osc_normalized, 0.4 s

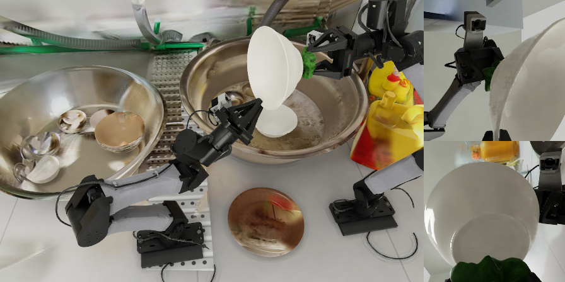R 139 -67 519, -12 99 -9, -12 -11 -99, 53. L 106 56 432, 28 -77 58, -4 59 80, 7. Camera -436 254 944, 65 -11 -75, -16 -99 0

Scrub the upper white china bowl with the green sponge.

[-0.018, 0.213, -0.078, -0.004, 0.007, 0.005, -0.08, 0.011, 0.002, -0.001, -0.002, 0.007, 0.013, 1.00]
